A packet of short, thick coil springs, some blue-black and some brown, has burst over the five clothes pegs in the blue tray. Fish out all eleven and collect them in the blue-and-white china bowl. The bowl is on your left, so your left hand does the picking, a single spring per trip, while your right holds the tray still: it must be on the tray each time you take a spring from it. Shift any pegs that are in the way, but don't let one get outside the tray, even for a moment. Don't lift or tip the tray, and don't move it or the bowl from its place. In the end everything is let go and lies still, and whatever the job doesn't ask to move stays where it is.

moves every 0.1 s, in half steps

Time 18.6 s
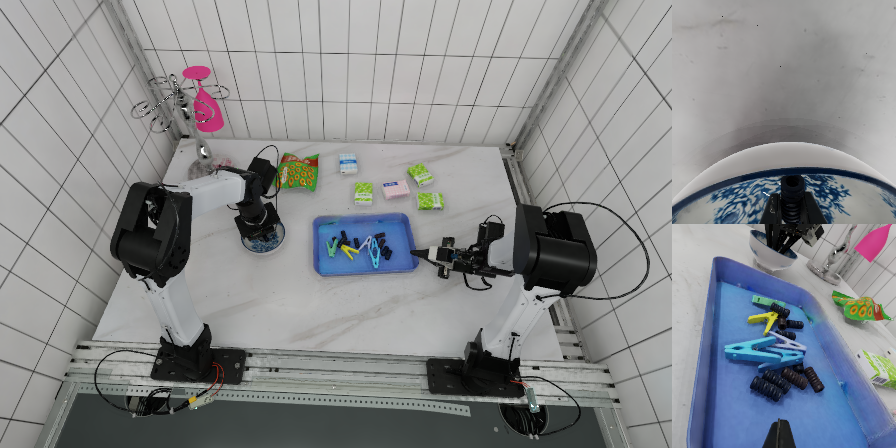C555 R549695364407518531520455587000 L453701378504600509589492545012

R504522500494504490500 L500496500500500500514
R504522500494504490500 L500492500500500500512
R504522500494504490500 L500460500498504502507
R504522500494504490500 L500426500496506502500
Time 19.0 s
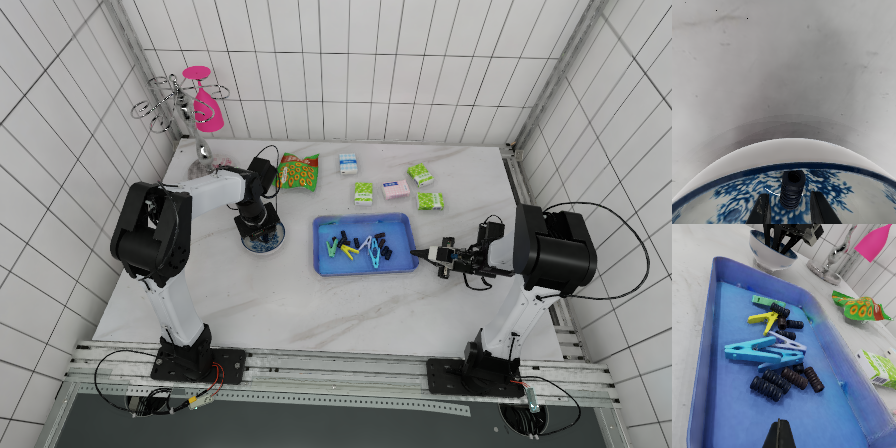C555 R549695364407518531520455587000 L453700378504600507589493545024

R504522500494504490500 L528396505496510502500
R504522500494504490500 L554382503498512502500
R504522500494504490500 L576418492494512504500
R504522500494504490500 L587462480490510506500
